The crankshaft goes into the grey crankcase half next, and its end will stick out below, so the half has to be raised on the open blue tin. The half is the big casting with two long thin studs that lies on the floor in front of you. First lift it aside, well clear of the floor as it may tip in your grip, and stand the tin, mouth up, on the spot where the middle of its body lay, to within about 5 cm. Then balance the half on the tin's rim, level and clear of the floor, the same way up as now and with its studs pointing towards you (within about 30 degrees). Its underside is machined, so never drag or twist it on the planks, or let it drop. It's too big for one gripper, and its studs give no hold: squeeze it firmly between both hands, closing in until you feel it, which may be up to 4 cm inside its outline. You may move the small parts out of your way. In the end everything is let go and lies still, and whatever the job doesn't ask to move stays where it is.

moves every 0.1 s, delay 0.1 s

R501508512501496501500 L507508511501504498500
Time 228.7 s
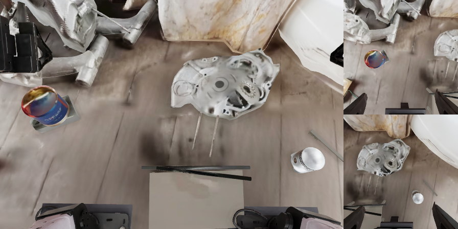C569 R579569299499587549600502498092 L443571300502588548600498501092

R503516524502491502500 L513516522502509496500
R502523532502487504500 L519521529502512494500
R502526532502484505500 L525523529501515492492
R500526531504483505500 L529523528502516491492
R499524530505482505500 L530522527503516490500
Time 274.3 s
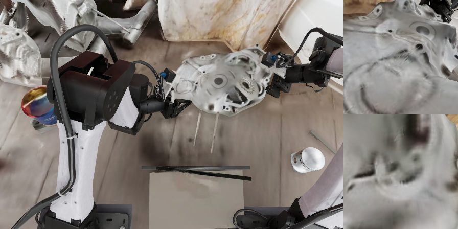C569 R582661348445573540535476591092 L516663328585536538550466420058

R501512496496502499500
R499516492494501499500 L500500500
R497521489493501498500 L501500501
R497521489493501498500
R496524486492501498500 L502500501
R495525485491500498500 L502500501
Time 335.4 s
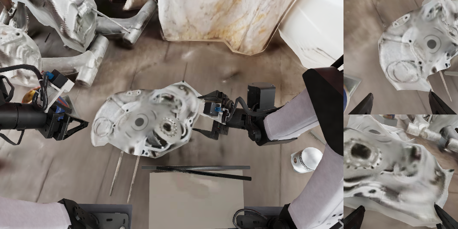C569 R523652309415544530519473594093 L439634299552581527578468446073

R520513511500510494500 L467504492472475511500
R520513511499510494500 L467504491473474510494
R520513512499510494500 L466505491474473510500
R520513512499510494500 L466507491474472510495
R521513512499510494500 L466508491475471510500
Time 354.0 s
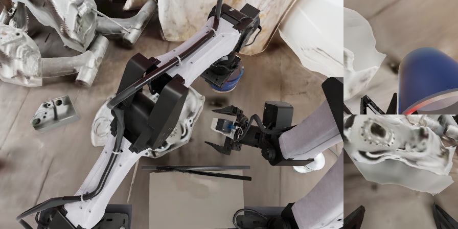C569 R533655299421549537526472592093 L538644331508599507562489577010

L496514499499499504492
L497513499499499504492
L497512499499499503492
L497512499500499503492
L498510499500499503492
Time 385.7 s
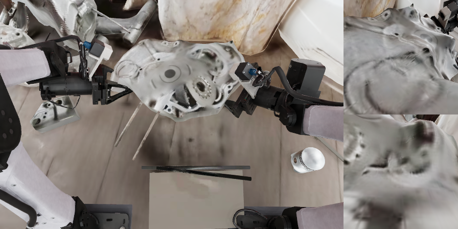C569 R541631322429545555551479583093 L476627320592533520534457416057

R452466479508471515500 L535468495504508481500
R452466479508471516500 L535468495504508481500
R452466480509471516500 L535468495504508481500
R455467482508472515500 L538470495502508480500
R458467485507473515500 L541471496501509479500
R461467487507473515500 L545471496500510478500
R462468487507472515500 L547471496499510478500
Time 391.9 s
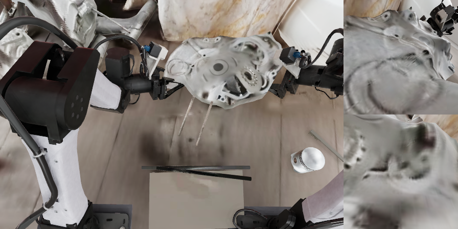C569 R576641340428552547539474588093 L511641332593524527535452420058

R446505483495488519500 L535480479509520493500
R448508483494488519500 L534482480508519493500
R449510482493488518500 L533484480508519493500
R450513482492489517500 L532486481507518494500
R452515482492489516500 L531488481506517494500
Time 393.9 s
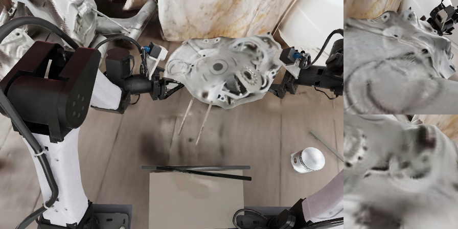C569 R576641340428551547539474588093 L511642332593524527535452420057

R513524494492503497500 L490500514503495501500
R521525495492505495500 L485502518502493502500
R522524494492505495500 L483503516502493502506
R523524493492506495500 L481503515503492502506
R526525492492507495500 L477503515503492503511
R530525491491509496500 L472504515503491503508
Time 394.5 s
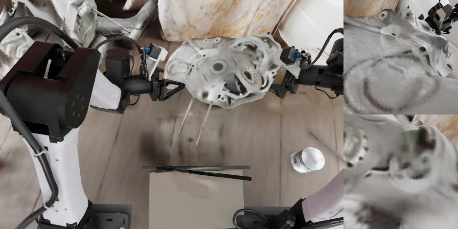C569 R576641340428551547538473588093 L510642331594523524533451419066

R533524488490510495500 L467503513504491505511
R533523485489511495500 L464501512505492506508
R532519482488511493500 L463495511508494509511
R531515479486511492500 L462488512512495511508
R530505477486511491500 L463480512517497513511
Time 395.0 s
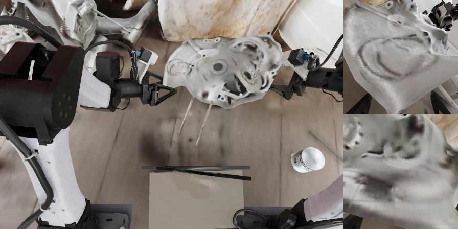C569 R582641338431553549543476587093 L502643327593529522535445424084

R530496478487510490500 L464476512519499515507
R529490476487510490500 L467471515521500516500
R528488476487509490500 L469467520524501517500
R526487478488508489500 L471466522525500517500
R525486480489507488500 L472469522523499517500
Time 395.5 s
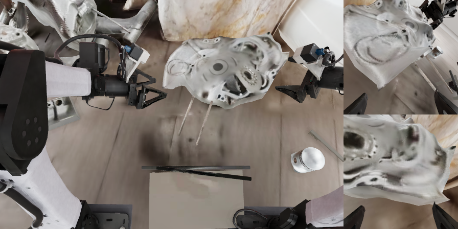C569 R585631331434559547547483586093 L495632322592537516533453418091

R525488484491505489500 L474477521519498516500
R524491487492505489500 L476482522516497515500
R524501490493505490500 L478491523514495513500
R523508492493505491500 L479497523512494511500
R523511492493505492500 L480501522508493510500
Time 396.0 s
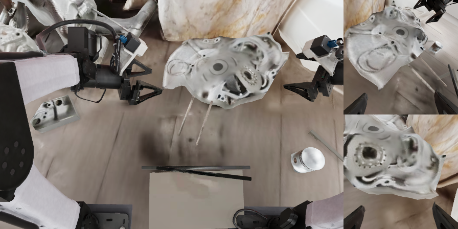C569 R585623328436562546547484587093 L494625321590540517532465412091

R523512493493505492500 L480502522507493510500
R523512493493505492500 L480502522507493509500
R522512493493505492500 L480502522507493509500
R522512493492506492500 L480502522506493509500
R522513493492506492500 L480502522506493509500
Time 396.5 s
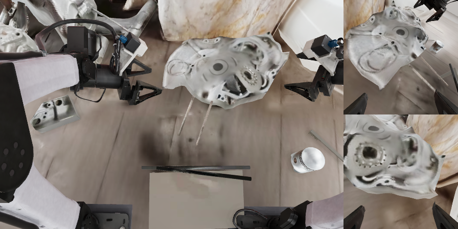C569 R585623328436562546546483587093 L493625321590540517532466412091

R522512493493506492500 L480502522506493509500
R521512493493505493500 L480502522506493509500
R521512492492505493500 L481502522506493509500
R521512492492506493500 L481502522506493509500
R521512493493506493500 L480502522506492509500
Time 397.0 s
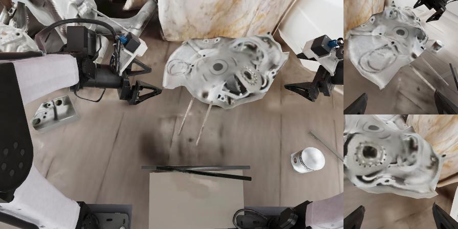C569 R586623328437562546546483587093 L493625321590540517532466411091

R521512493493506493500 L481502522506492509500
R521512492492506493500 L481502521505492509500
R521513492492505493500 L481502521505493509500
R521513492492505493500 L481502521505493509500
R521512493493506493500 L481502521506493509500
R521513493493506493500 L481502522506493509500
R521513492493506493500 L481502521506493509500
R521513492492505493500 L481502522506493509500
R521513492492505493500 L481502522506492509500
R521513493493506493500 L481502521505492509500
R521513493493506493500 L481502521505492508500
R521513492492506493500 L481502521505493508500
R520513492492505493500 L481502521505493508500
R520513492492505493500 L481502521505493508500
R521513492493506493500 L481502521505493508500
R521513493493506493500 L481502521505493508500
R521513492492506493500 L481502521505493508500
R521513492492506493500 L481502521505493508500
R521513492492505493500 L484503518504494508500
R520513492492505493500 L490505511503495507500
R521513493493506493500 L494505506502497505500
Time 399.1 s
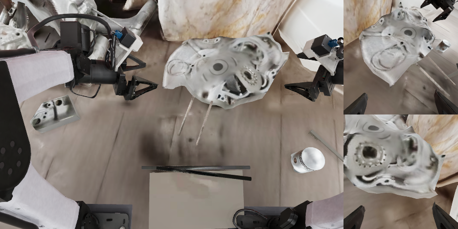C569 R586623328437562546546483587093 L490624325587544522537471412091

R521513493493506493500 L495504504501498504500
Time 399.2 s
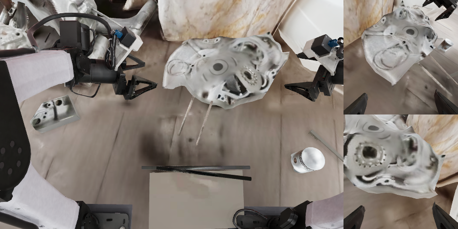C569 R586623328437562546546483587093 L489624326587544523538472412091

done
